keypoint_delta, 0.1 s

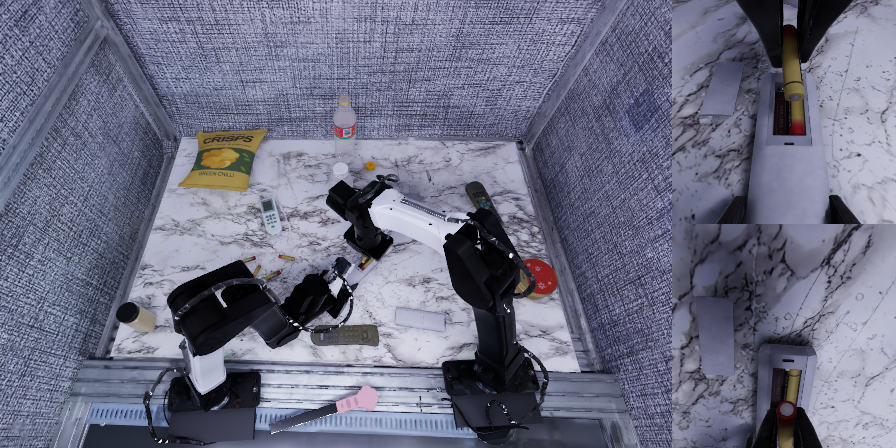R 63 819 403, 7 100 6, 77 -2 -64, 9. L 4 870 342, 60 51 62, 72 0 -70, 44. Camera 882, -2 86 51, 100 3 0

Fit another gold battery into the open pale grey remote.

R496518499512498506495499516 L500499500484498518519498485
